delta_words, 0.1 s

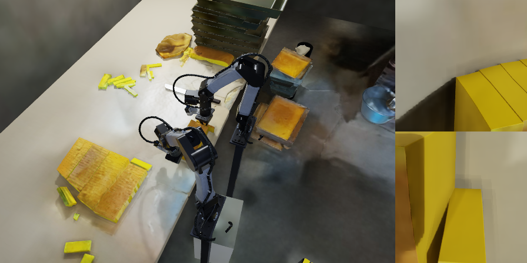R 40 1163 932, 1 99 -11, 47 9 88, 10. L -85 1159 738, 16 94 28, 42 -33 85, 0. Camera 1187, 0 79 61, 100 0 0

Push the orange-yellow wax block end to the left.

R left 39 up 9 near 37 tipnear 4 cw 1 tipleft 5 open 1 L left 10 up 3 near 23 tipaway 1 cw 1
